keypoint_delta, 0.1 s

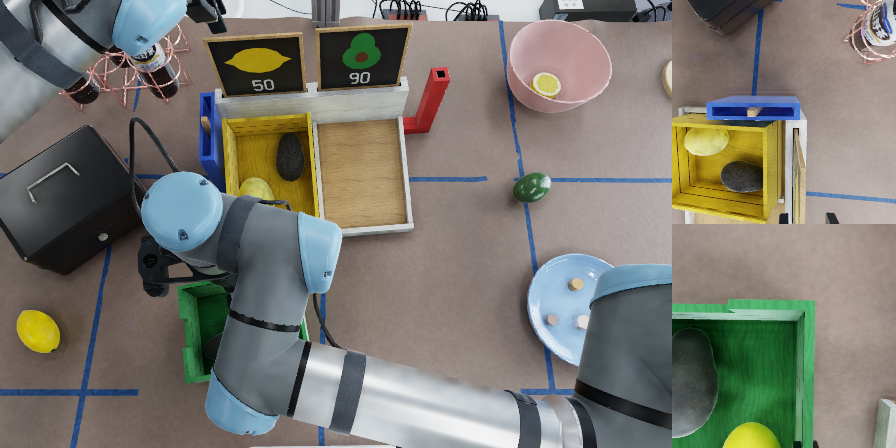R -142 702 150, 1 100 0, -19 0 98, 7. L -154 460 457, 12 99 2, -9 -1 100, 28. Camera 786, 2 95 33, 100 -2 0

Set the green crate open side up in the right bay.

R501488500499500507502500492 L484502483501499512496500488
